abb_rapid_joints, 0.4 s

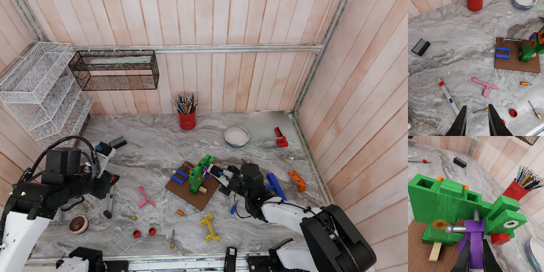R joints 26 72 23 34 -20 -33, 303 -98 128, 64 70 -32, 76 -52 39, 13. L joints -11 48 62 -59 11 12, 230 231 241, 60 -31 -74, -46 -89 0, 24. Camera -115 -55 858, 63 -1 -77, -3 -100 -1
T_ROB_R: MoveAbsJ [25.7,72.5,22.7,33.9,-20.4,-33.0], vmax, fine, tool0;
T_ROB_R: g_MoveTo 12.7;
T_ROB_L: MoveAbsJ [-10.7,48.4,62.1,-59.3,11.1,11.8], vmax, fine, tool0;
T_ROB_L: g_MoveTo 24.2;

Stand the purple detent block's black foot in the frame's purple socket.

T_ROB_R: MoveAbsJ [26.1,72.6,22.6,34.0,-20.4,-32.8], vmax, fine, tool0;
T_ROB_R: g_MoveTo 0.0;
T_ROB_L: g_MoveTo 23.7;
